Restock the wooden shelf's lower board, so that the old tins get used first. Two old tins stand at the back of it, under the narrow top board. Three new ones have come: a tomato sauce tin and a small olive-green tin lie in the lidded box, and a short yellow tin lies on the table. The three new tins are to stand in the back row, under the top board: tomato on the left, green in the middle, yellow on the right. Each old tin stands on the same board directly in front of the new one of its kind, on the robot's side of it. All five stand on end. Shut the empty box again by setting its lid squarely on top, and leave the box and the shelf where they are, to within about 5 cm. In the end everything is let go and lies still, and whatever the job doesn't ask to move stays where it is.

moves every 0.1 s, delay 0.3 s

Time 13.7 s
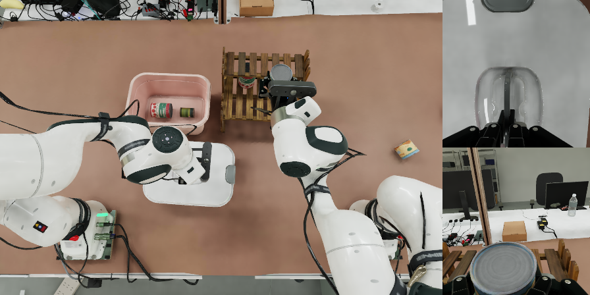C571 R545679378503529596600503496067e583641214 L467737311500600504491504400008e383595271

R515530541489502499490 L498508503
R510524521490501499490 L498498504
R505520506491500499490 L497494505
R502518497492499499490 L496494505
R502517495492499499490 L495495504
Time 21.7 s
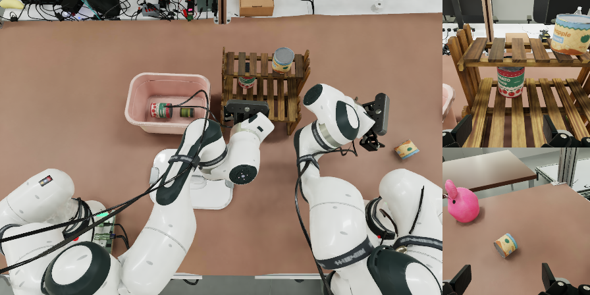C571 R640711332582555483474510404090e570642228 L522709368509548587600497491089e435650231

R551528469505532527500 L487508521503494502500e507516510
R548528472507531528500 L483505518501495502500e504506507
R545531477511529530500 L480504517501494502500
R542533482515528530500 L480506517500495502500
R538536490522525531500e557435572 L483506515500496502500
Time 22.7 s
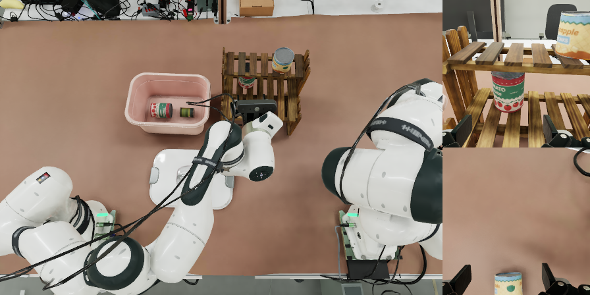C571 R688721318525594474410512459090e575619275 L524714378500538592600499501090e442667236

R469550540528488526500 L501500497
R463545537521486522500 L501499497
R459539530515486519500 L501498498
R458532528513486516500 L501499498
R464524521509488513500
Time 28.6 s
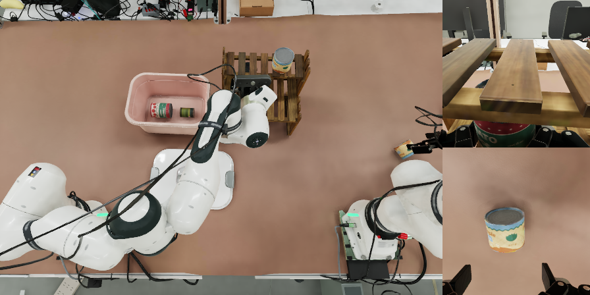C571 R683741338483593534411500454090e621595277 L524723406499538592600500501063e450670260

L493485480e495483479
L492485464
L491489446
L489493434
L487490432
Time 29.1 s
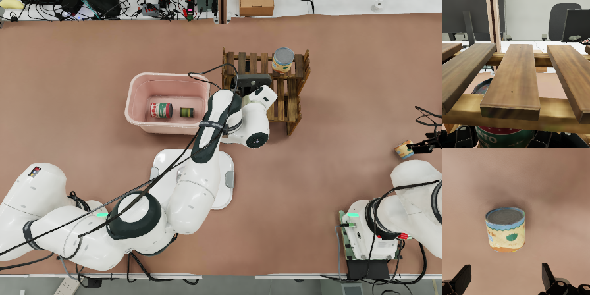C571 R683740338483593534411501454090e621595277 L524721405499537593600500501062e449670258

L485485435
L485466446497500500490
L486450456496501500490
L489432470494502501490
L492422479492503502490
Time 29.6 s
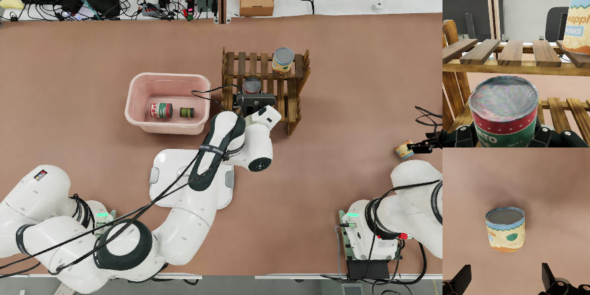C571 R683740338483593534411501454090e621595277 L525718385500535594600500500062e445667243

L493428499492504503490
L494439515492504503490
L493464538493503503490
L495482554494503503490
L498501562496504503490
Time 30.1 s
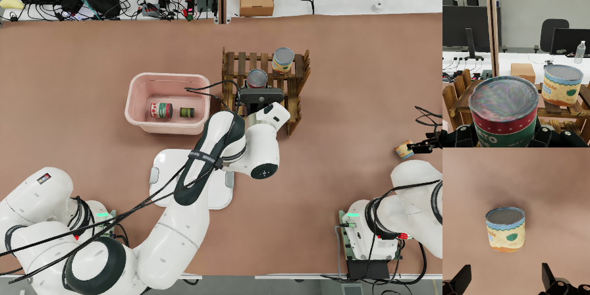C571 R683740338483593534411501454090e621595277 L527690377503533594600498497062e440654236

L501513563497505503490
L499519548497506503490
L497518533497505503490
L499511514498505502490
L502505501498504502490
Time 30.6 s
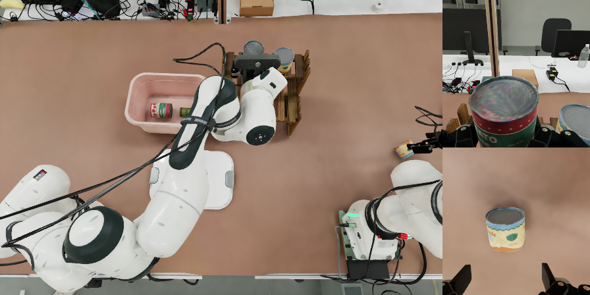C571 R683740338483593534411501454090e621595277 L524683397504536593600498497062e442647249

L504502495498504502490
L503501494498503502490
L502501495498503503490
L501501495498503503490
L500502495498503502490
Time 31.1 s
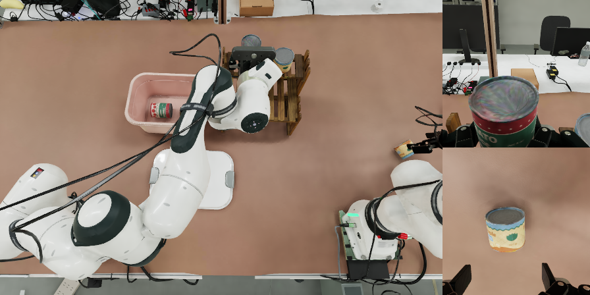C571 R683740338483593534411501454090e621595277 L523686404505536593600498495062e444648256

L500502496
L498502497
L496502498
L496501498
L497501498
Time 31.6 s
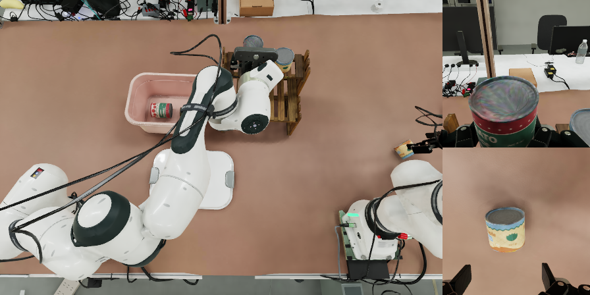C571 R683741338483593534411500454090e621595277 L524686403507536593600501493062e444648256

L499500498
hold
hold
hold
hold
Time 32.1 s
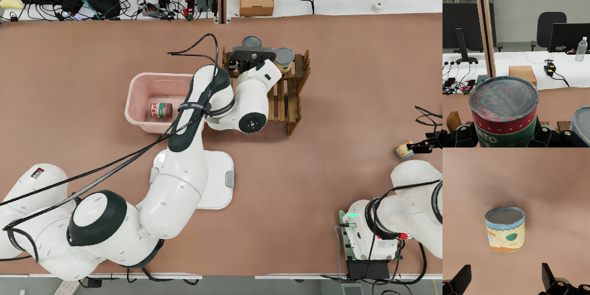C571 R683741338483593534411500454090e621595278 L523686403507538592600500492062e444646256

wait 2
R504507502498499499500 L502507505
R509515504496498499500 L503514508
R510532502494498498500 L503518508
R510548498492499497500 L502519508
R507559496494500499500 L502515507
R503565495496500501500 L501511505503499499490
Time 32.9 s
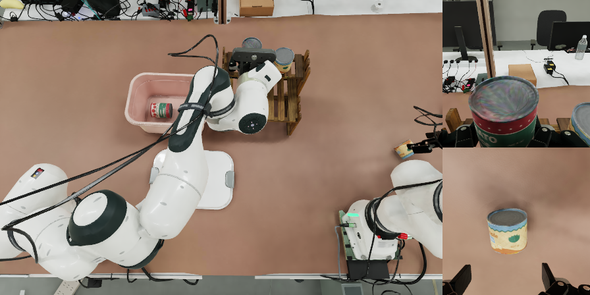C571 R684742338485594532411501454090e625595279 L523688402507539592600501492062e444646256

R499555495 L501507505503499499490
R498544494 L501504504503499498490
R499526495 L501503504503499498490
R501512497 L501503504503499498490
R503501499 L501503504503499498526
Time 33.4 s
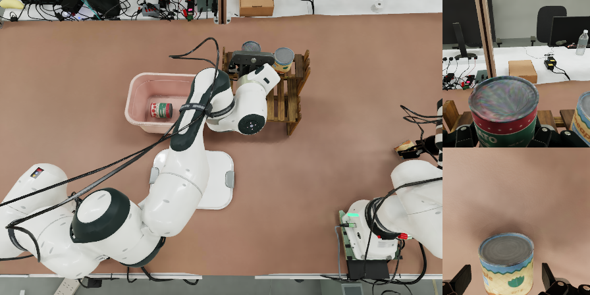C571 R686760336487596525411500454090e649598287 L523692403507540591600502491062e444647256

R503496499501498498500 L501503504503498498526
R501496497501498498486 L499504504503498498526
R500496496500498498486 L497503504503499499522
R501497495500499498460 L496497496502499499509
R501497495500499498460 L495489488
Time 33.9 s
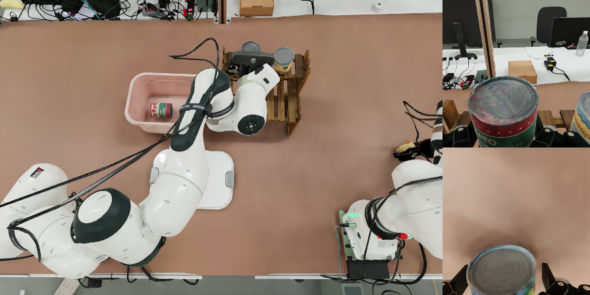C571 R685766336485595526411498455090e660601289 L523693403507540591600501492073e444648256

R499497493500499499460 L495480474
R498497492500499499460 L495475461
R497488490499500499460 L494477454497500499500
R497478490499500499460 L491482452493501500500
R487461493496498498490 L476492455484503501500
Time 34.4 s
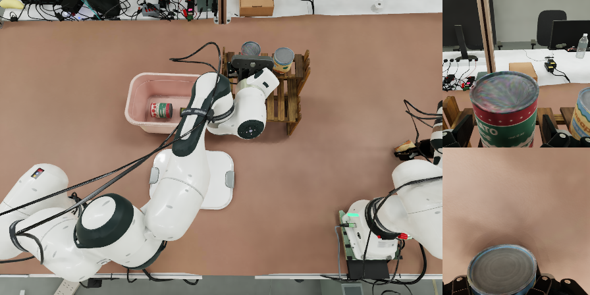C571 R686766336486596526412500453066e659601289 L523693401507537593600501492088e444649253

R477446495493497497490 L462500459475506502500
R460438500488495493490 L445508462467510505500
R446436501484493489490 L436515462460514506500
R435437504481491485490e339515440 L433523461457518507500
R433440505480490482490e353531431 L434530458455522508500
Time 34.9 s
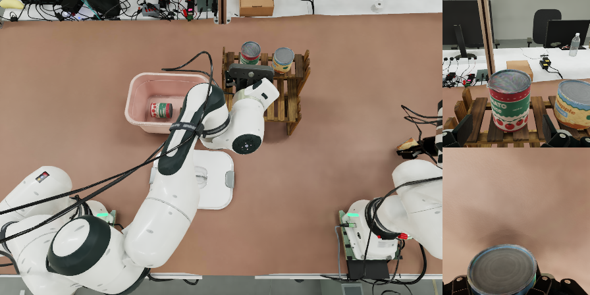C571 R683758337485596525413499451066e645598285 L520686387510542590599500489088e436639244

R434442506481489481490 L438536462456526510500
R437443508482489481490 L442540465457529511500
R439444510484487481490 L449544474459533512500
R438443514485486481490 L455546483462535512500
R437444517486484482490 L461546491466538511500e403495626
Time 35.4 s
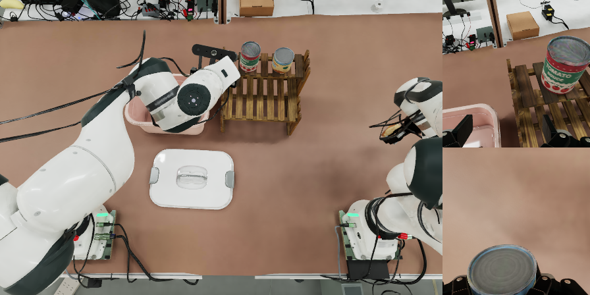C571 R658738343495600502421497439066e599601270 L493689382514575565596504474088e410607258

R435444518487483482490 L466545497469539510500
R435445518488480482490 L468543500471541512500
R436445517489478482490 L468539503474541513500
R438447516491475481490 L466534503478541515500
R440447515493473480490 L464530504481540516500
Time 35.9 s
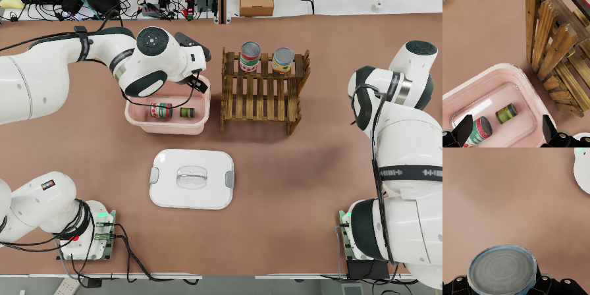C571 R633722347517597483436498424066e581614253 L470705382512596527579507440088e380597291

R442450513495470480490 L461528503484540518500
R442452511497467480490 L458527503486540520500
R444457512499464479490 L457527501489539521500
R445460514501461478490 L457527499491538521500
R448467516503459477490 L464522499493533517500
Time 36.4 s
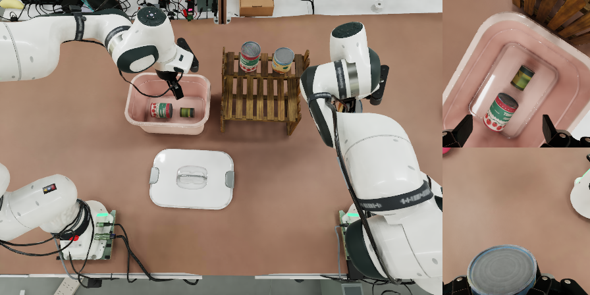C571 R610708352543588481466497406066e579617248 L451718384494600501544503410088e368606313

R450472519505458476490 L470516499494528514500
R452480524508458476490 L474515499495524512500
R453485527511458476490 L474516498496522512500e502503505
R452492530514458476490 L483513498497516508500e503503504
R452496532516458476490 L491509498497511505500
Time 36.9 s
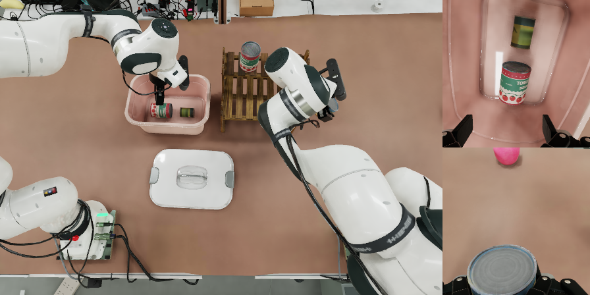C571 R589703356566575506513496401066e578622240 L435727385471596500507503400088e368609319

R455501532519460478490 L497503500498508503500
R457504532521461479490 L500500501499507502500
R464502529520467483490 L500499502499507502500
R468499526519472486490 L501499501499507502500
R470497521518477490490 L501500500499505502500
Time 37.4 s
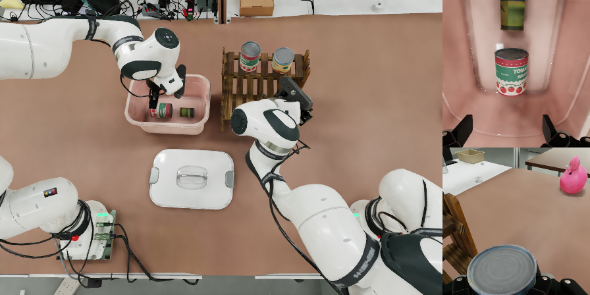C571 R571711365568555548559497420066e574633230 L429730384464593502497501400088e369609319

R468498518517479493490 L500500499499503502500
R471492512514485496490
R476486508511490499490
R479479505509493501490
R479478503507494502490
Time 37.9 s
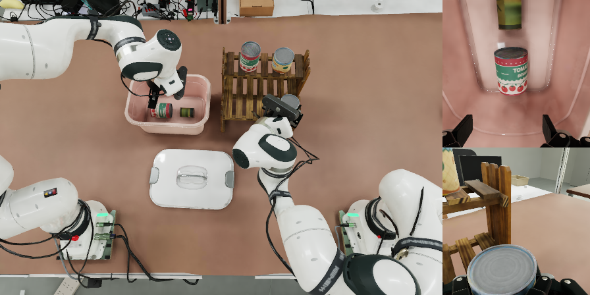C571 R564721372558536573580495440066e570650222 L429730384463593504491501400088e369609319

R479479502506495503490 L502501501
R480479501506495503490 L502501501
R482481500505496503490 L502501501
R486485498504497502490 L502501501
R492491498503498501490 L502501501
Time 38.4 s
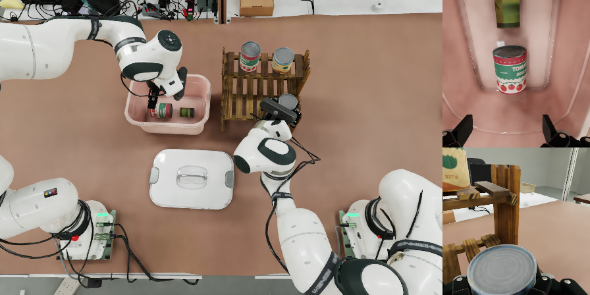C571 R563721374555531577582495443066e569655221 L429730384462592504490500400088e370609319

R497497499 L502501500
hold
R503500503
R504501503
R503501502
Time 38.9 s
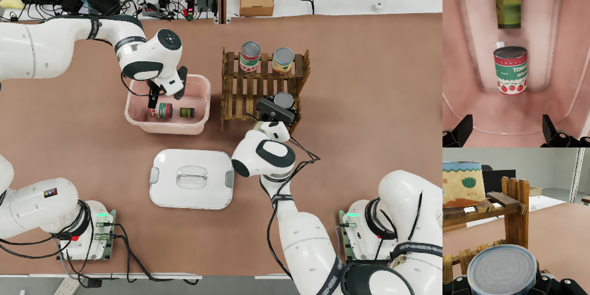C571 R558716373551529581584500446066e571654219 L429730384462593503491500400088e369610320

R503502502
R503502501
R502503501
R502503500
R501503500
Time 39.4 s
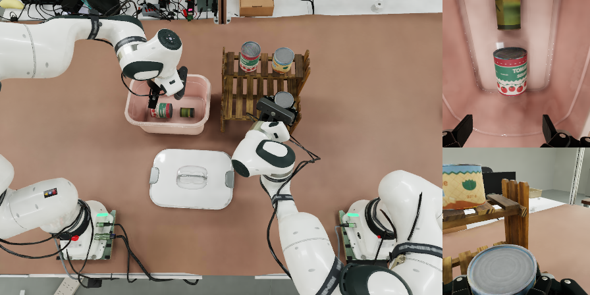C571 R558715374552528581584500446066e571655218 L430731384463593503491499400088e369610320

R500503499
R499502499
R499502499
hold
hold
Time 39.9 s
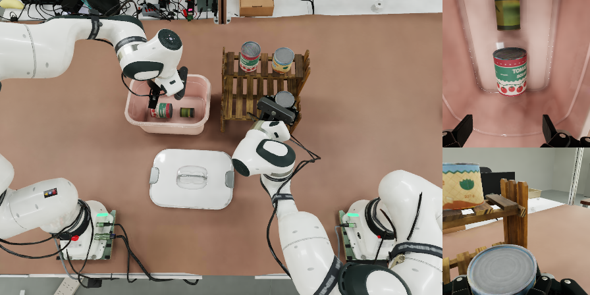C571 R559716374552528581584500446066e570656219 L430730384463593503491499400088e369610320

R498503507 L500507502
R497504515 L501514503
R498507530 L502531503
R499509543 L502547503
R499507551 L503565502499498498500
R498504554 L504578501498497497500
R497501552 L505577500498497496500
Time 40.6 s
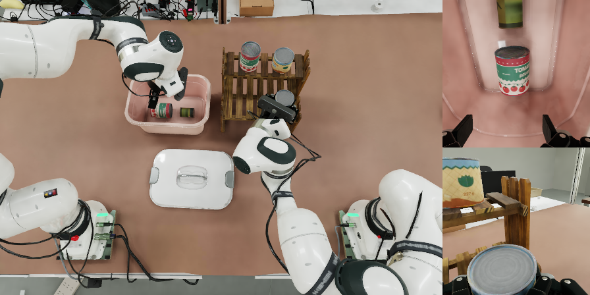C571 R560717378552529581584500446066e568656222 L429733385461592505490501401088e370612322

R495498548500498497490 L505570499498497497500
R494499542500498497490 L505553497499498497500
R494500536500498497490 L503538497500498497500
R494503526500498497490 L503521498
R494506517501498497490 L503509500e505500500
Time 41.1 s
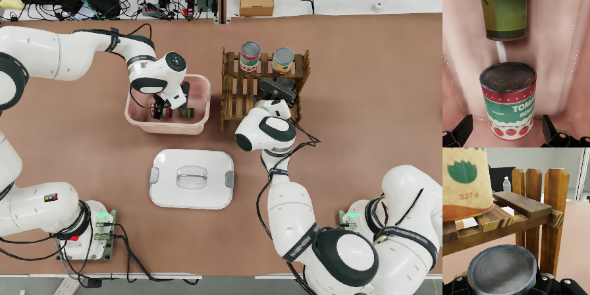C571 R562720395552531580583502445066e559659236 L428756385461592503491500400088e370623333

R493505508501498497490 L503503502
R493504502501498497490 L503502501
R493501501501498498490 L502501501501500499484
R493499501 L501501500501500499484
R493500501 L500500500501499499460
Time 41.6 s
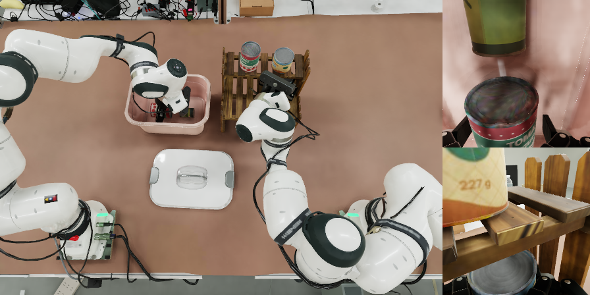C571 R563723403552531580584500445066e556661243 L428763384462592502492499400088e371627337

R493500501 L499499500501499500460
R493499501501498499516 L497498497500499500460
R493499501501498499516 L495498494500500500460
R494499500501498499516 L495490492499500500460
R496499499501499499512 L495481491499500500460
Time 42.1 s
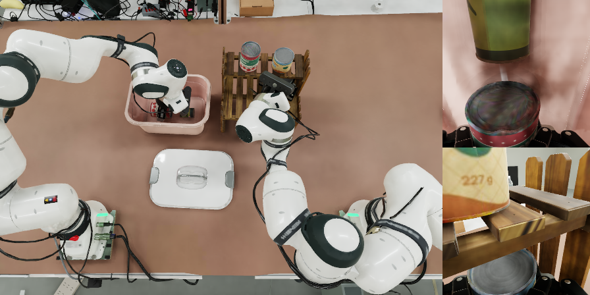C571 R563723403552530580584500445066e556662243 L429764385463593503492500400063e372627337

R496495492 L498463492499498499490
R494493485 L501448493498496498490
R487490471 L509441491498490495490
R483488459 L515440489498485493490
R481483446500501501500 L524443485498479490490
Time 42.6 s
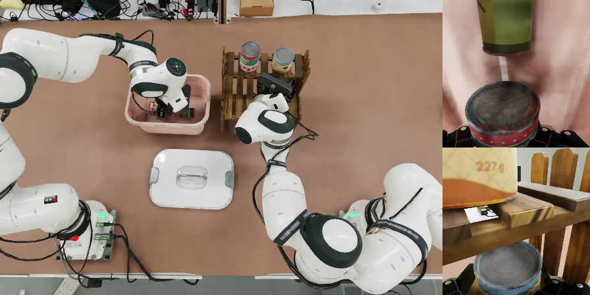C571 R561724402551530581585499447082e556663242 L430760385464593504494502400062e372624334

R481478437499501502500 L531447481499473488490
R497469431495500505500 L537449481501469486490e497474469
R514464428491499508500 L542450482503467484490e499473466
R531459425485499509500 L543450484505467483490
R543461422480498509500 L541450484507467483490
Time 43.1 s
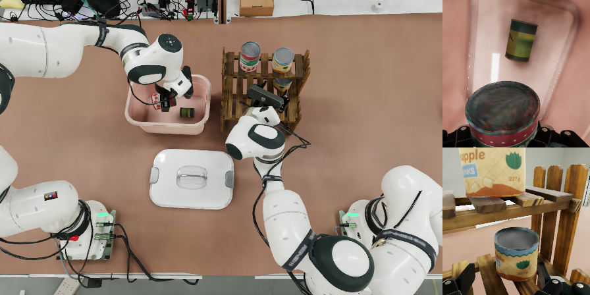C571 R551720389549527583587498450082e562661230 L439739382475597497518502402062e371614324

R550462419476498509500 L539452483509466484490
R553466417474496508500 L537454483511466485490
R554470417473495507500 L536457485514466487490
R554474419473494506500 L536458487516466488490
R552476422474493505500 L536464488519466489490
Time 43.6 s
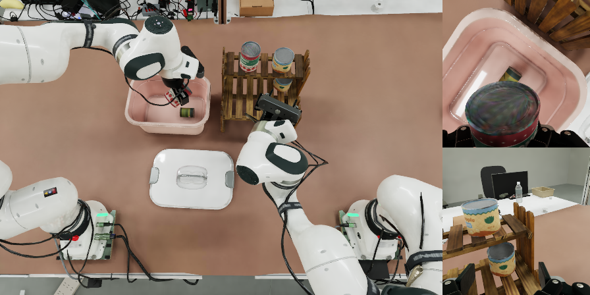C571 R554696365541534585589504455082e586646209 L459721378501600499558499419062e372605311

R550476425476492504500 L535468489522466491490
R548471428477491503500 L534475496526465493490
R548464431480490502500 L534479502529464494490
R551459434481490502500 L535489509532464495490e581524415
R553458436481489502500 L534498515534464497490e597546410
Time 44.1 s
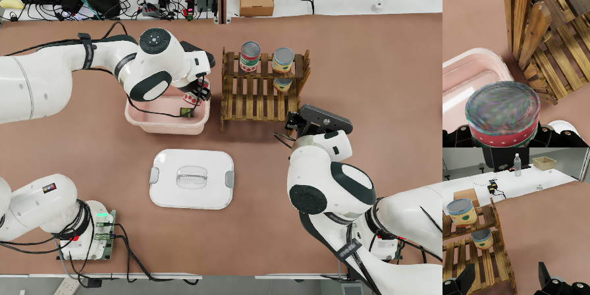C571 R568678335529558576593504462082e632633199 L479705372518596522586496449062e383598287

R554458439480488501500 L535509521537464501490
R553459441479487501500e558528518 L538514526539465504490
R557460449478485500500e552516524 L543520529540467507490
R561461457478483499500 L545526529540468509490
R565472481479482497500 L539529526534473509490
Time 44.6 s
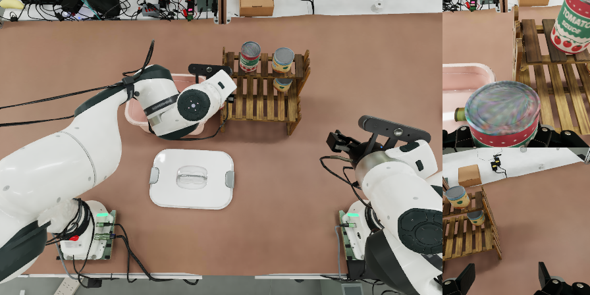C571 R584658311515574566596504474082e666645200 L495702369509580559599496490062e408607259

R567484501481482495500 L534529523528479508490
R562505530486483494500 L526528520522483507490
R556523549490483493500e532506530 L521524517516485506490
R546542563494485493500e529514525 L513514513509489503490
R537557571498486494500 L508506511504493501490
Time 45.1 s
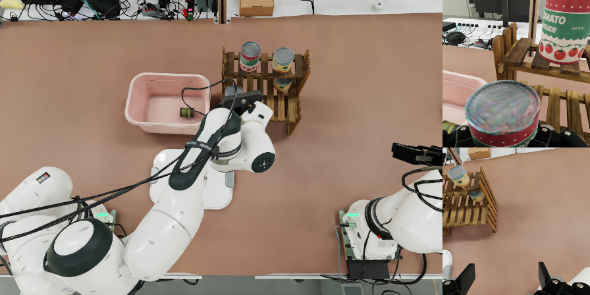C571 R606641299499586551600506493082e684653209 L509712374480548585597500523062e438645240

R526568576501487495500 L502501509500495500490
R519573576504488496500 L497498506498496499490
R513575573505490496500e500517495 L495498505498496499490
R509575570506491496500e491505488 L494498504497496499490
R508566556505493496500 L495498504498497499490
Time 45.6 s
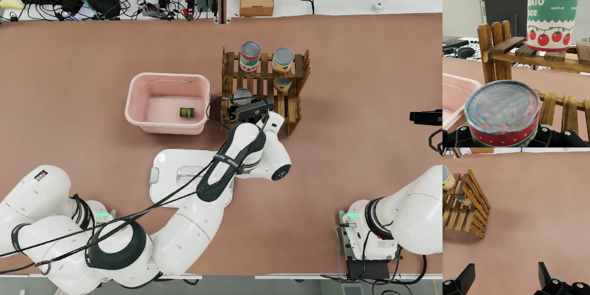C571 R624651325493587549600504507082e693657216 L514718376471535589595501530062e444662243

R510558544503496495500 L497499503498498499490
R510551535502497494500e477473482
R508547533501497493500e478462488
R508540523499498492500 L500500498
R508534513496499492500 L500500498
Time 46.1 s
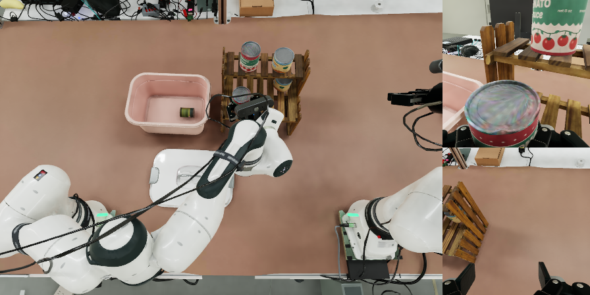C571 R627670349486581557599506516082e694662216 L513717378469536588594499534062e445662245

R507527505495499492500 L500501498
R506522502495499492500 L499501498
R506520501495499492500 L499502499
R506520500495499492500 L499502499
R506519500496499493500 L499502499
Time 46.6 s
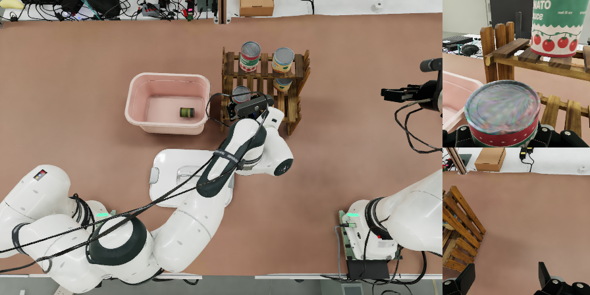C571 R628676356485579560598506517082e690658213 L513717378469537587594499534062e445661245

R505515500496500495500 L499502499
R504510500498500497500
R502504500
hold
R498497500
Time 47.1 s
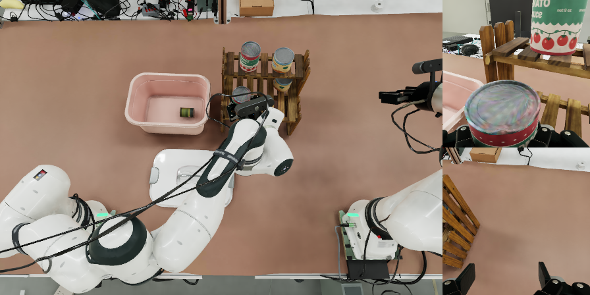C571 R629680356490582557598500518082e689654214 L513717378469537587594500534062e445661245

R498497499
R498498499
R498498499
R498498499
R498498498
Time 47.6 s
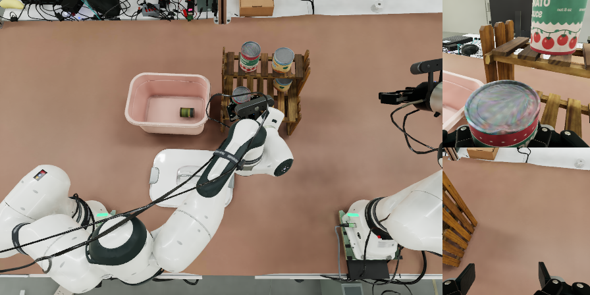C571 R629681356491582556598499518082e688652213 L513717378469538587594500534062e445661245

R499499498
R499499498
R499499498
R499499498
R499499498
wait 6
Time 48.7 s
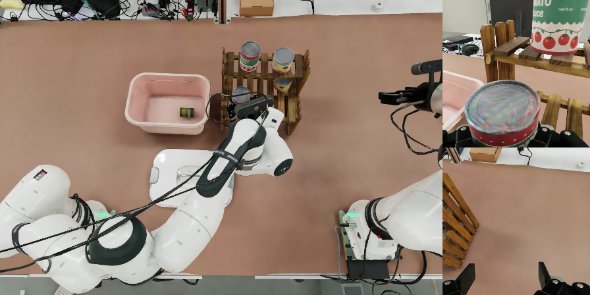C571 R629680356489581557598500518082e689654213 L513717377469538587594500534062e445661245

hold
hold
hold
L503502508
L506505515
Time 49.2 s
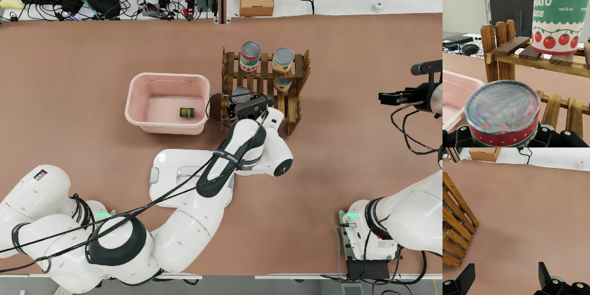C571 R629681356490582557598500518082e689654213 L513717377469538587594500534062e445661246

L507507530
L509510543
L511509553
L512508556
L512505555
L513505551502502502490
L513505545503502503490
